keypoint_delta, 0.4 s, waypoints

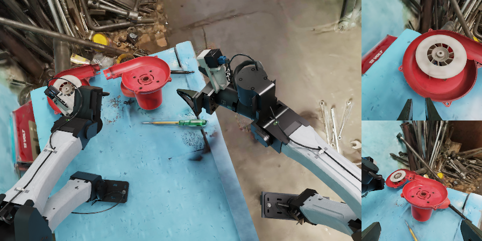R 2 601 253, -79 34 51, 60 24 76, 91. L -387 766 231, -65 63 43, 61 9 79, 16. Camera 881, -4 97 24, 100 4 0

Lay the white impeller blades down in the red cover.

R500500500497499496502501503 L507458501526508514516513510
